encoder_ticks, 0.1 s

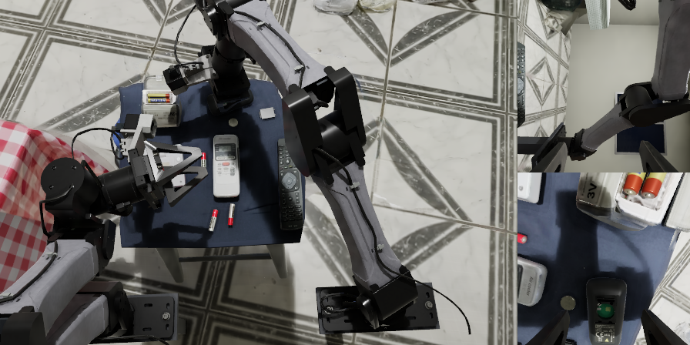R joints 28 143 133 -75 -14 -80, 424 45 48, -5 27 -96, 95 31 3, 68. L joints -2 62 9 55 71 -92, 216 67 184, 30 -96 -1, 3 0 100, 66. Camera -43 -28 814, 36 0 -93, -4 -100 -1
2366,3673,3560,1197,1885,1136,68,2024,2758,2150,2674,2855,997,66

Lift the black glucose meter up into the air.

2368,3681,3544,1232,1886,1147,68,2024,2758,2150,2674,2855,997,66
